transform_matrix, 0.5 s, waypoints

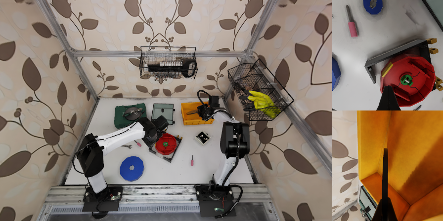R 498 -276 105, 61 31 -73, -68 -28 -68, 6. L 264 37 125, 25 0 -97, 63 -76 16, 0. Camera -121 -35 885, 63 -1 -78, -1 -100 0
right matrix: 0.418 -0.678 0.605 0.498 -0.908 -0.283 0.310 -0.276 -0.039 -0.679 -0.733 0.105; gripper: 0.006
left matrix: 0.735 0.630 0.250 0.264 0.650 -0.760 0.001 0.037 0.190 0.162 -0.968 0.125; gripper: 0.000

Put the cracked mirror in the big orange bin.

right matrix: 0.401 -0.657 0.638 0.512 -0.916 -0.276 0.292 -0.277 -0.015 -0.702 -0.712 0.095; gripper: 0.000
left matrix: 0.735 0.630 0.250 0.264 0.651 -0.759 0.000 0.037 0.190 0.163 -0.968 0.125
